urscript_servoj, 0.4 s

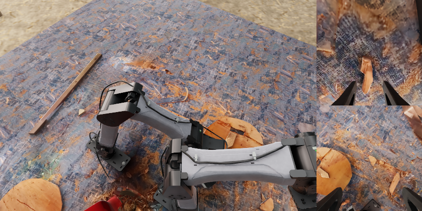R joints -59 78 98 -85 -6 -12, 162 -407 292, 32 -30 -90, -72 -70 -2, 92. L joints -65 105 70 -49 7 45, 132 -141 32, -5 -13 -99, -93 36 0, 42. Camera -156 -194 844, 46 33 -82, 58 -81 0
servoj([-1.0315, 1.3546, 1.7098, -1.4785, -0.1102, -0.2031]) # right
rq_move(0) # right
servoj([-1.1428, 1.8317, 1.2231, -0.8525, 0.1158, 0.7907]) # left
rq_move(137) # left

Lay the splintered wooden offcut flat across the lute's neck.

servoj([-1.1304, 1.8517, 1.1917, -0.7847, 0.1192, 0.8018]) # left
rq_move(139) # left
